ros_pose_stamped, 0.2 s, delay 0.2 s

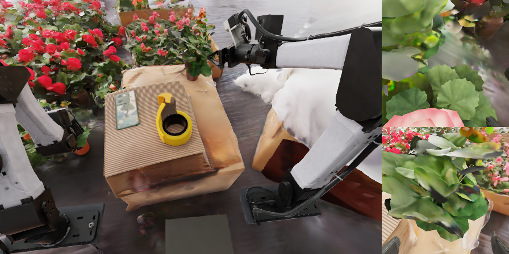R 493 -187 433, 72 56 -41, 60 -80 -5, 91. L 387 450 159, 64 51 -58, 62 -78 0, 69. Camera -77 -1 790, 57 -11 -82, -11 -99 5
right_pose: {position: {x: 0.4930, y: -0.1868, z: 0.4330}, orientation: {x: -0.801, y: -0.252, z: -0.508, w: 0.192}}
right_gripper: {position: 0.0910}
left_pose: {position: {x: 0.3875, y: 0.4504, z: 0.1591}, orientation: {x: -0.840, y: -0.292, z: -0.432, w: 0.152}}
left_gripper: {position: 0.0690}

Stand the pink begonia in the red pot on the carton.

right_pose: {position: {x: 0.4960, y: -0.1884, z: 0.4562}, orientation: {x: -0.786, y: -0.262, z: -0.530, w: 0.180}}
right_gripper: {position: 0.0915}
left_gripper: {position: 0.0642}
